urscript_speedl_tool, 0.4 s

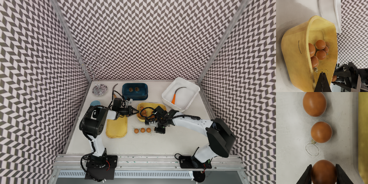R 133 829 310, -26 96 2, 18 3 98, 35. L -6 806 446, 94 31 15, 34 -92 -17, 0. Camera 882, 0 78 63, 100 0 0

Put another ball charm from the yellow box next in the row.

speedl(in_tool([-0.004, 0.001, 0.029, 0.01, -0.01, -0.01]), a=5) # right
rq_move(173) # right
speedl(in_tool([0.000, 0.000, 0.000, 0.00, 0.00, 0.00]), a=5) # left
rq_move(255) # left
